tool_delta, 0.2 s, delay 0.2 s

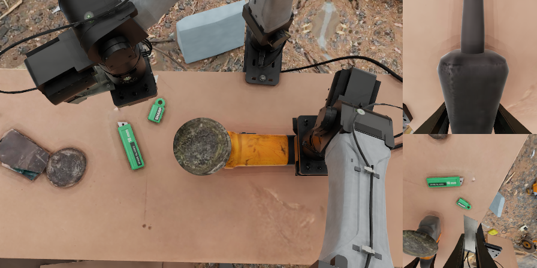R -109 611 180, -1 100 1, -31 -1 95, 17. L 200 719 80, -1 100 0, 1 0 -100, 58. Camera 753, 0 99 15, 100 0 0

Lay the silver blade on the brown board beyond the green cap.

R526542570501498495495 L500500500500500500495
